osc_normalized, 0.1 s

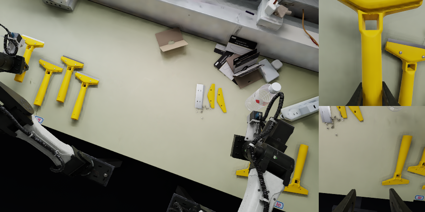R 284 -259 169, 22 1 -98, 21 -98 3, 49. L 253 624 67, 21 6 -98, 22 -98 -2, 26. Camera 138 -24 932, 21 9 -97, 39 -92 0

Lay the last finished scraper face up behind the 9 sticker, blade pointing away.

[0.002, 0.004, 0.003, 0.000, -0.009, 0.008, -0.07, 0.000, -0.002, -0.001, 0.000, 0.000, 0.000, 1.00]
